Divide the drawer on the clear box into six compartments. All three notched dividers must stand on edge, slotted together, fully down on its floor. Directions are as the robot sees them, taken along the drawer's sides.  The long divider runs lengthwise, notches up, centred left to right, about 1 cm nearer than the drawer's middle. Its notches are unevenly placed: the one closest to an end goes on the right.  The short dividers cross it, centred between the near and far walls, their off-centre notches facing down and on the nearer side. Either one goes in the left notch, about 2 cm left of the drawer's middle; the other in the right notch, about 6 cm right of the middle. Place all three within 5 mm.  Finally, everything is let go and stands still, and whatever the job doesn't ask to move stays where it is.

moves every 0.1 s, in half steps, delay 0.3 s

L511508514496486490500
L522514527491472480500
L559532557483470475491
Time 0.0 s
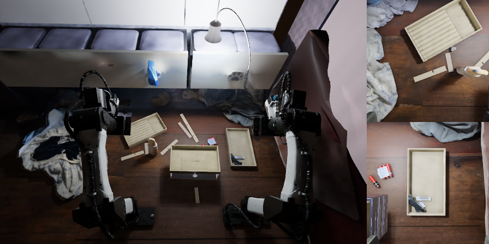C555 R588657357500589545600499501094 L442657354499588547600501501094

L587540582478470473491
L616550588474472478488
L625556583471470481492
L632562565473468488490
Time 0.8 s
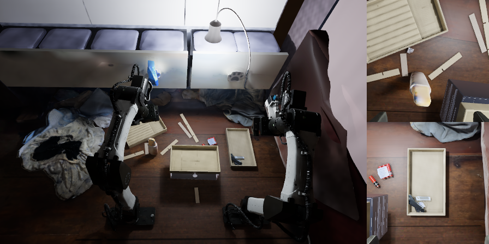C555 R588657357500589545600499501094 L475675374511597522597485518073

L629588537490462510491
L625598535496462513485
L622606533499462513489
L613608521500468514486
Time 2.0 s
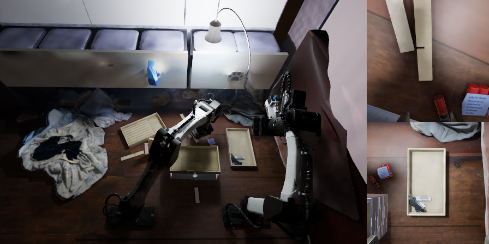C555 R588657357500589545600499501094 L530716380498600509591498542037

L487504502500496508500
L489506500499498507500
L490506499499498507500
L490504493497500506500
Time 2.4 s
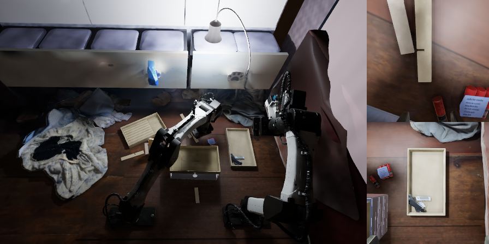C555 R588657357500589545600499501094 L529716381498599510590498544036

L491502492496500504500
L494500494
L497500494
hold
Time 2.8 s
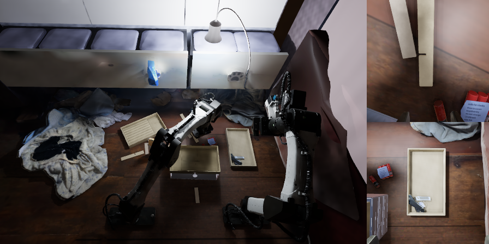C555 R588657357500589545600499501094 L529716382495599511590499545036

hold
hold
hold
L506514503494504494500
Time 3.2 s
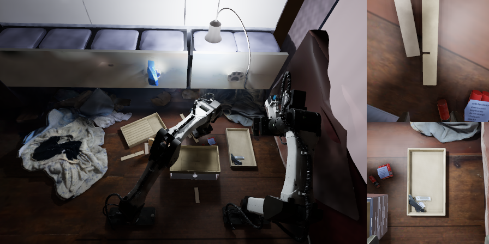C555 R588657357500589545600499501094 L528716381494599510590501545036

L510526507489508489500
L505554524486506486500
L493572541484502485500
L491574538489500486500
L496564530493502487500
L509544514497504489500
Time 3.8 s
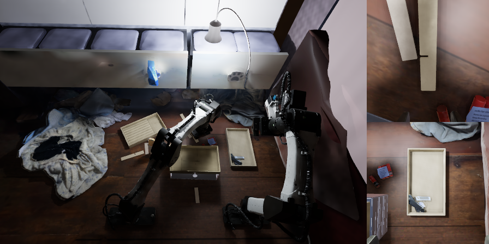C555 R588657357500589545600499501094 L527723383496600503590502544036

L511538503497506492500
L510536496496506493500
L508532494496506493500
L511526494496506493500
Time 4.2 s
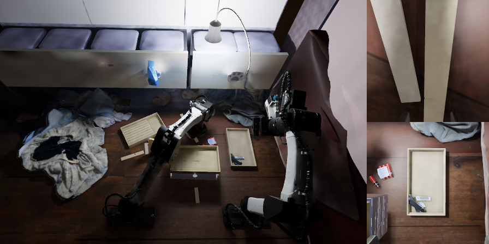C555 R588657357500589545600499501094 L525730387497600501588502547036

L510526493496506493500
L510526493496506493500
L510526493496506493500
L510526493496506493500
L510526493496506493500
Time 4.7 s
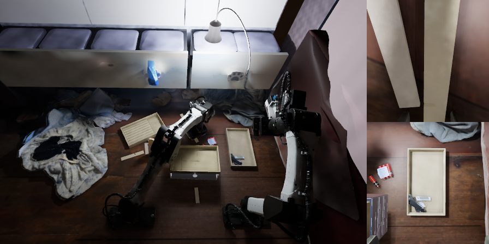C555 R588657357500589545600499501094 L524731386497600501589502546036

L510526493496506493500
L510526493494506494500
L510526493494506494500
L511526494496504493500
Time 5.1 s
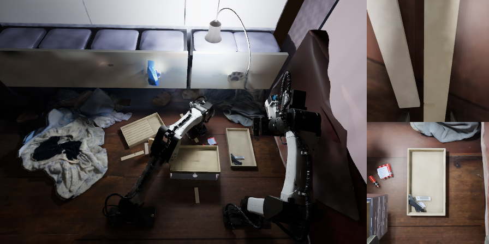C555 R588657357500589545600499501094 L524731386498600501589502546036

L511526494496504493500
L511526494496504493500
L511526494496506493500
L507526493496504496500
L507516493494504497495
L506506491494504497495
L507504493496504496491
L507504493496504496491
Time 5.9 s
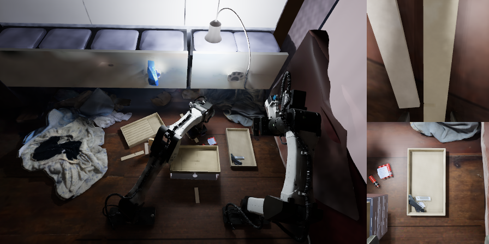C555 R588657357500589545600499501094 L525731387498600501589501546034

L504504493494504497491
L503504494496504499491
L503504494496504499491
L503504494496504499491
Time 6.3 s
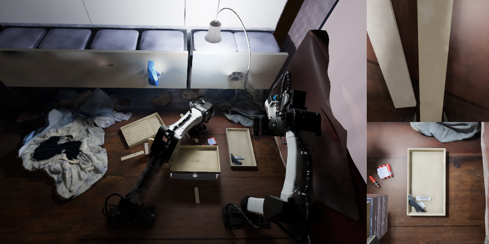C555 R588657357500589545600499501094 L525731387499600501589500546022

L503504494496502499492
L503504494496502499495
L500504494497502500495
R486496497500486494500 L493498482492500503506
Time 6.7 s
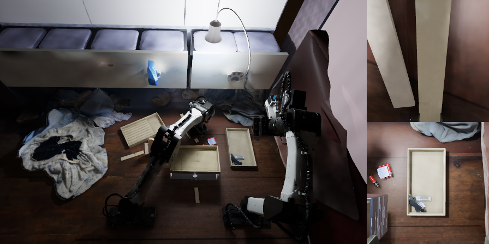C555 R588657357500589545600499501094 L525731387500600500589500545017

R470494493501474487500 L484492470487500507500
R432482484507450482495 L490470468486494503500
R404470473511432477495 L497448472486488500500
R385460452518418476493 L521412479491474483500
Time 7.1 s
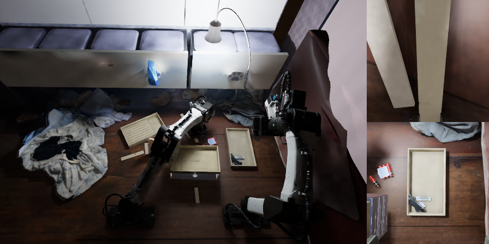C555 R587657357499589545600498505094 L525731386499600499590501544017

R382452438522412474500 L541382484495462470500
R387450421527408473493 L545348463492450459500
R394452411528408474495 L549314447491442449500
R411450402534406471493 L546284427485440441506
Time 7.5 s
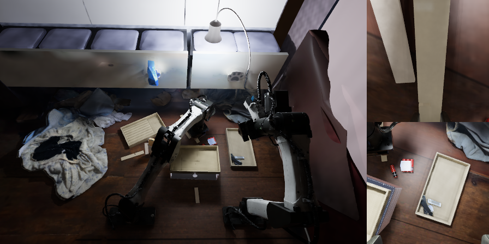C555 R567653353487586549589488545086 L528725383504600492587500549018

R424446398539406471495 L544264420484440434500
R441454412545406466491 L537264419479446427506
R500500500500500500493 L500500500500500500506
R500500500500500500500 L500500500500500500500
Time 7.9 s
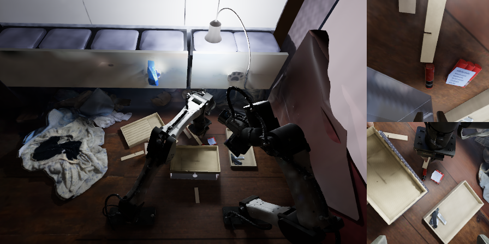C555 R547647338469582548551471581078 L534702374529595489570487570011

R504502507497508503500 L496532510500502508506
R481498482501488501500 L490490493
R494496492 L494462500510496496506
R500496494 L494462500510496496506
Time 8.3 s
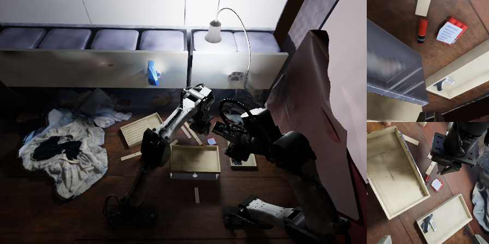C555 R544646335467581549539465585071 L535699370536592483566488574006

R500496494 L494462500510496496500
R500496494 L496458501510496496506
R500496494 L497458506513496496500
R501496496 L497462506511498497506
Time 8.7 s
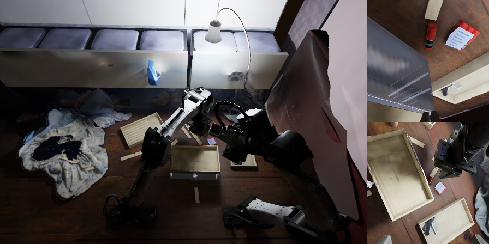C555 R544646335466581548538465585071 L535699370535592482566489574002

L500474506508498497500
L500492506
L501502507
L501504507
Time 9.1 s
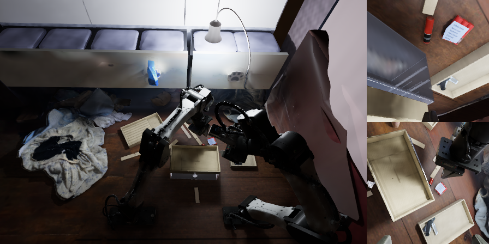C555 R543645334465580549538464585071 L535693370538592486565484574000

L501504504
L501502504
hold
hold
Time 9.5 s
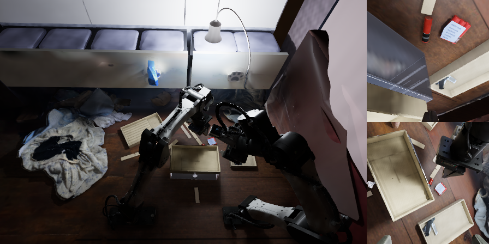C555 R544645334465580549538464585071 L535693370538592487565484574000

hold
R499502501500500500495
R499502501500500500495
R499502501500500500491
R499500501500500500491
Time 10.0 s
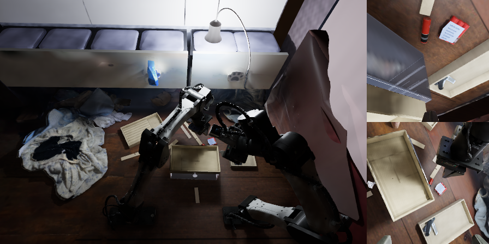C555 R544645334465580549538464585069 L535693370538592488565483574000

R499498501500500500491
R499498501500500500491
R499498501500500500491
R499498501500500500491
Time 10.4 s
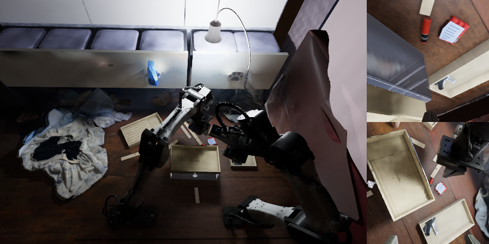C555 R544646334466580549538465585058 L535693370538592488565483574000

R499498501500500500491
R499498501500500500491
R499498501500500500491
R499498501500500500491
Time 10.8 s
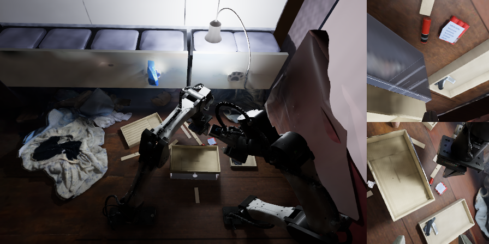C555 R544646334466580549538465585044 L535693370538592488565483574000

R500498500500500500493
hold
hold
hold
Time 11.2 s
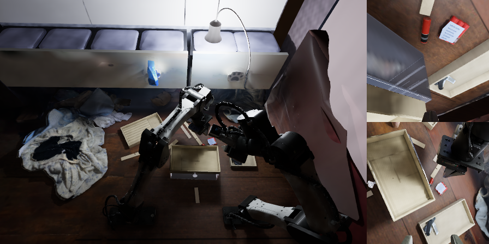C555 R543646334466581548538465586032 L535693370538592488565483574000

hold
hold
hold
hold
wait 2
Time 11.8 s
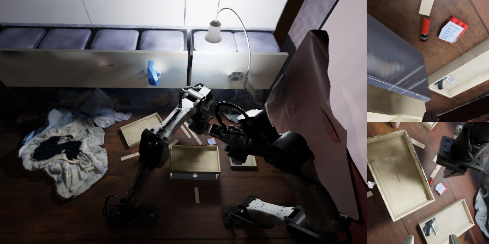C555 R543645334465580549538465585031 L535693370538592488565483574000

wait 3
L478522531520504522514
L458542563540508542507
L450568583554516564511
L449586590560524579507
L470592574553530580517
L485586558546534576511
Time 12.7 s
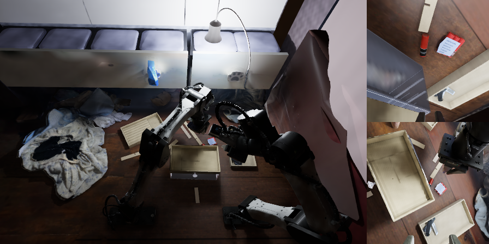C555 R543645334465580549538465585031 L530697376524597499568484572009

L493562541536528558509
L495540528526522542500
L490514521519514527500
L490506516513508518500
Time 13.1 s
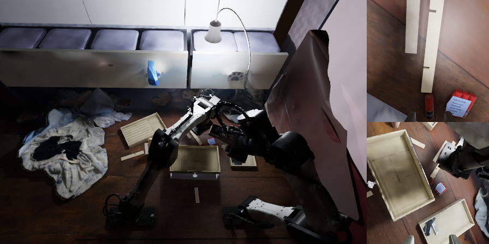C555 R543645334466580549538465585031 L529713384491598518581496558027

L492506509509506514500
L496506504506506511500
L497508503504506510500
L499508501503506508500
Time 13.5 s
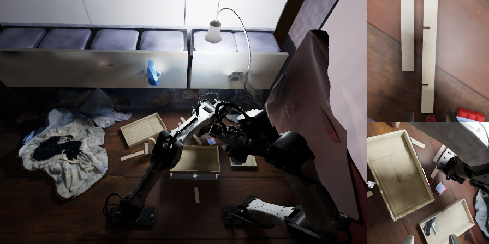C555 R543645334466580549538465585031 L528713386485596525583499556029

L499508499501504507500
L500508497500504506500
L497506497
L497506497
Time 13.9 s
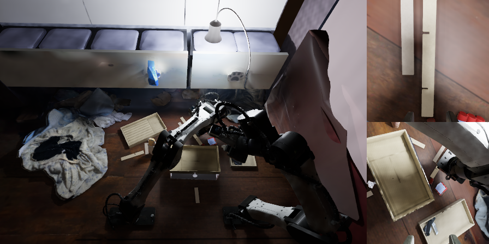C555 R543645334466580549538465585031 L528713387483595527584500554029

L497504497
L497502497
hold
hold
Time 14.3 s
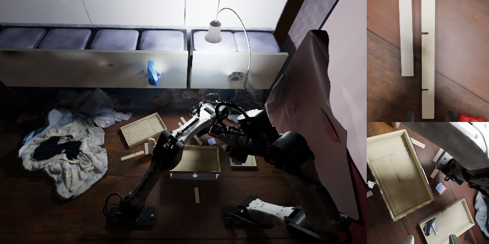C555 R543645334466580549538465585031 L528714387482594528585501553029

L500512489484504493500
L501524479470508488500
L496542499464506482500
L485552521463502478500
L476550544473496476500
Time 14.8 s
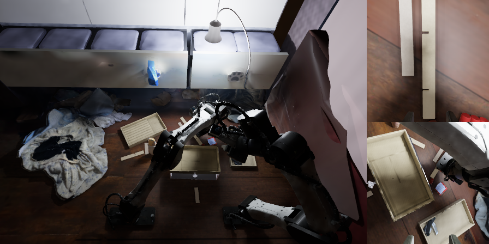C555 R543645334466580549538465585031 L529715386483595525586502551029

L475542548481494479500
L485530527486496486500
L496524510489500489500
L496514493489502492500
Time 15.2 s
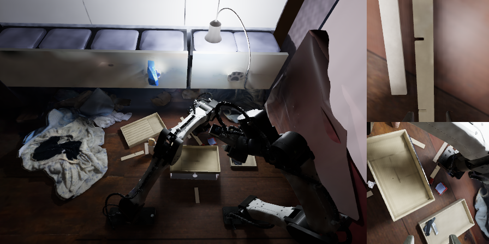C555 R543645334466580549538465585031 L524726393490599513585502553029

L497508489490500493500
L500504492493500493500
L506492500497498492500
L506490500497498492500
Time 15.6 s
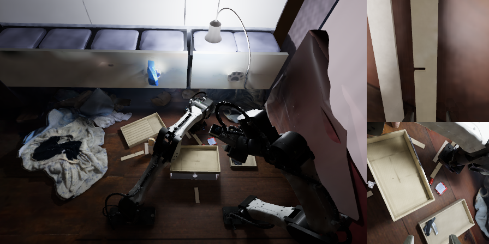C555 R543645334466580549538465585031 L522731394491599509585503552029

L506492500497498492500
L506490500497498492500
L506490500497498492500
L506490500497498492500
L504490501499498493500
L503490503
L500492503
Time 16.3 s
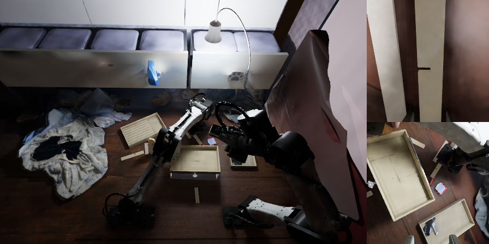C555 R543645334466580549538465585031 L523731394493599507585503552029

L497492503
L496496501
L497496500
L497496500
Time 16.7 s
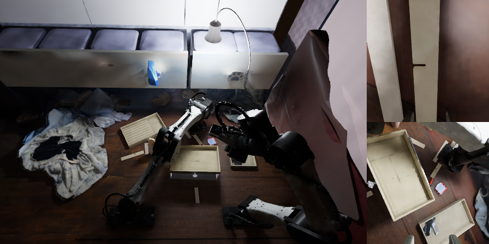C555 R543645334466580549538465585031 L524730394495600507585501553029

L497496500
L497496500
L497496500
L497496500
L497496500
L497496500
L497496500
L500498503
L501502507504500499500
L501508504503500500500
L500516503
L501510504503500500500
L500512503
L500512503
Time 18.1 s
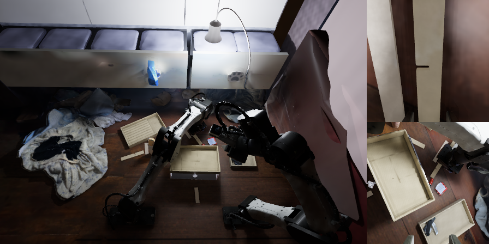C555 R543645334466580549538465585031 L523731394494600506585501553029

L500512503
L500512503
L500512503
L500512503
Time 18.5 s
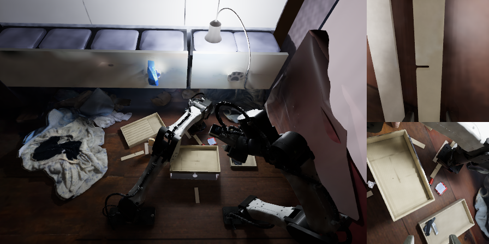C555 R543645334466580549538465585031 L523731394495600507585501553029

L500512503
L500512503
L500512503
L499512501
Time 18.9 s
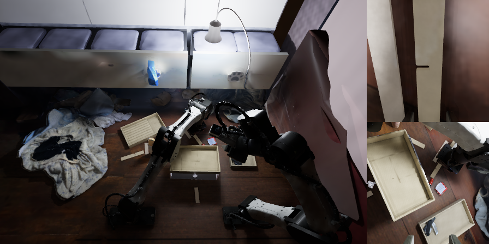C555 R543645334466580549538465585031 L523731394495600507585500553029

L497512500
L497512500
L497512500
L497510500
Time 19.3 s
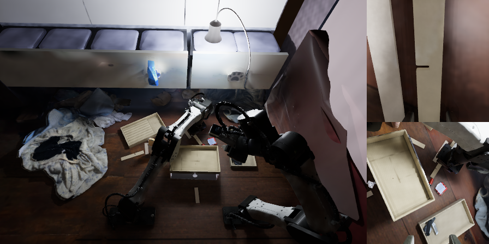C555 R543645334466580549538465585031 L523731394495600507585500553029

L497510500
L497510500497500503495
L497510500497500503495
L499510501499500501491
L499510499497500500491
L499510496496500501491
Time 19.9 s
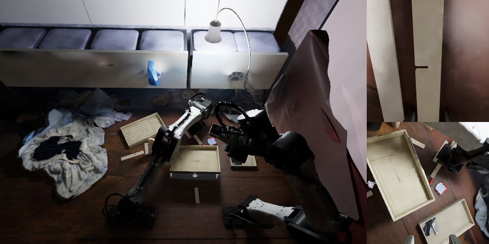C555 R543645334466580549538465585031 L523731394495600508585500553025

L500510494496500501491
L500510494496500501495
L500510494496500501495
L498506490494500500495
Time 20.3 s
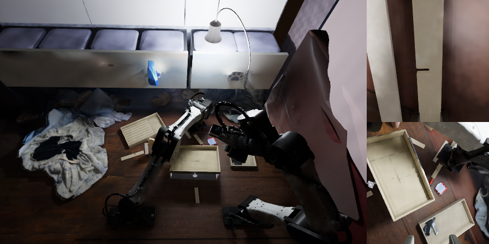C555 R543645334466580549538465585031 L523731395495599509585500553017

L498502484493498501506
L500494477493498501500
L501484470492498503500
L508470460492498503500
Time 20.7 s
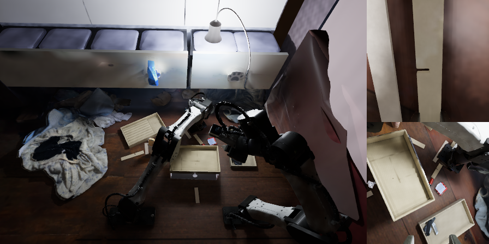C555 R543645334466580549538465585031 L523731395495599509585500553017

L514454452492498503500
L519440446493500501500
L529426447
L532420459501502496500
L531420471504500493500
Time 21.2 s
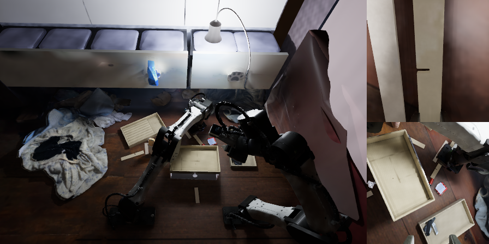C555 R543645334466580549538465585031 L523731392492600506584503554017

L518436479504500493500
L513436484504498493500
L513438487506498491500
L511436489506500491500
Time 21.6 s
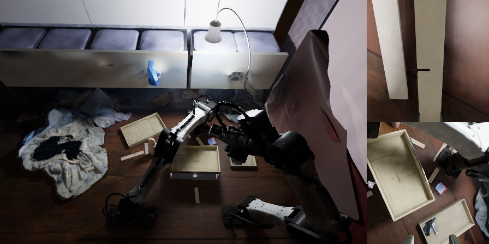C555 R543645334466580549538465585031 L526728388491600505585505552017

L513438487504500493500
L513436490506500491500
L513436490506500491500
L514438494507500490500
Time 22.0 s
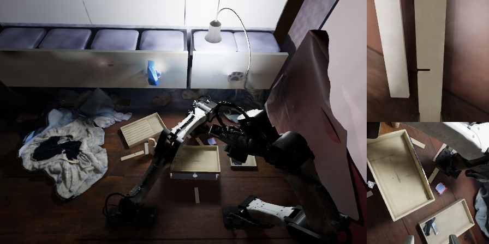C555 R543645334466580549538465585031 L526729388491599504585505553017

L511450497506500491500
L507472499503500494500
L503496500
L503508500
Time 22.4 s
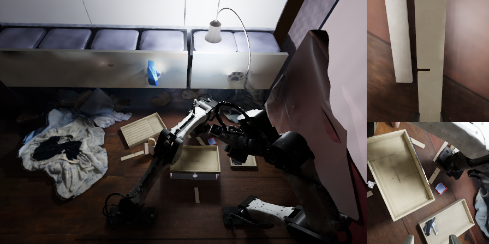C555 R543645334466580549538465585031 L527721387493600507585502553017

L501508501
L501508501
L500510503
L499512501
